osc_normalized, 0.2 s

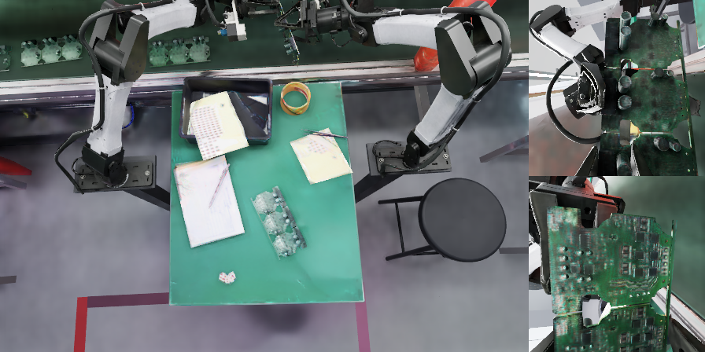R 322 -70 147, 11 95 -30, 25 -32 -91, 82. L 360 -45 182, -38 -93 -2, 13 -3 -99, 25. Camera -237 4 889, 23 0 -97, -6 -100 -1

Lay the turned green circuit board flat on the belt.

[0.003, -0.002, 0.000, 0.000, 0.000, 0.000, -0.54, -0.004, 0.002, -0.002, 0.000, 0.005, -0.001, 0.70]
